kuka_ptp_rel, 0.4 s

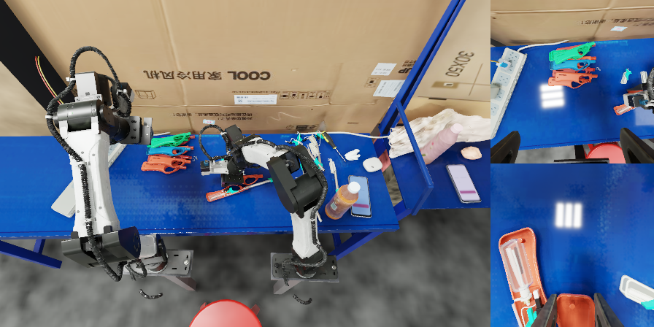R joints 34 113 71 -37 -24 -61, 285 42 22, -8 43 -90, 99 13 -3, 33. L joints 13 78 99 -84 7 11, 278 272 312, 47 -2 -88, 0 -100 2, 94. Camera -155 -32 951, 48 0 -88, 3 -100 2

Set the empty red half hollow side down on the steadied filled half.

R: PTP_REL {A1 0.03, A2 0.10, A3 -0.03, A4 0.15, A5 0.01, A6 0.02}
R: GRIP(26.5)
L: GRIP(94.0)
